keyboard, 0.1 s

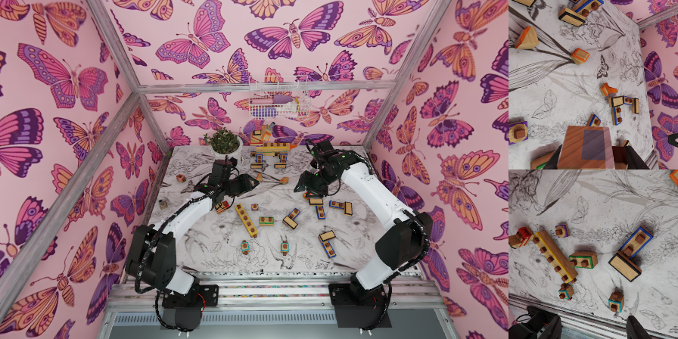R 173 701 436, -43 90 10, 88 44 -18, 49. L -17 718 488, 69 55 47, 67 -74 -11, 42. Camera 908, -1 79 62, 100 2 0

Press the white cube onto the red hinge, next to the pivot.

R> a16 r7 w12 k5 e4 j4 L> d1 x42
